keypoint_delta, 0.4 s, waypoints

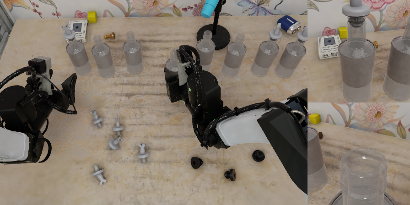R 35 611 485, -32 22 92, 94 -2 34, 53. L -277 603 465, 23 17 96, 97 0 -24, 68. Camera 705, -4 85 52, 100 4 0

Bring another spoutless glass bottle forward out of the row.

R533477471419483393343483434 L500500500504500499496500501
